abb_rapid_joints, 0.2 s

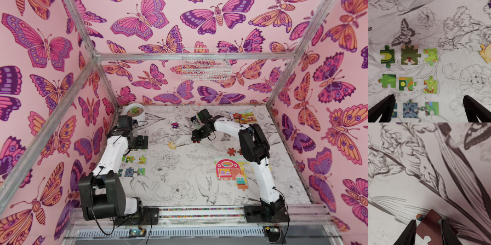R joints 30 135 103 -37 -16 2, 437 6 19, 16 43 -89, 54 -79 -28, 35. L joints 6 79 59 -46 2 6, 320 332 141, 42 0 -91, 0 -100 0, 92. Camera -137 90 879, 63 -1 -77, -2 -100 0
T_ROB_R: MoveAbsJ [30.3,134.9,103.1,-36.6,-16.4,2.1], vmax, fine, tool0;
T_ROB_R: g_MoveTo 34.6;
T_ROB_L: MoveAbsJ [6.1,78.6,59.5,-45.9,2.4,5.7], vmax, fine, tool0;
T_ROB_L: g_MoveTo 92.4;

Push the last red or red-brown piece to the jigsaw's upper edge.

T_ROB_R: MoveAbsJ [27.7,127.5,91.6,-34.3,-12.9,6.9], vmax, fine, tool0;
T_ROB_R: g_MoveTo 35.5;
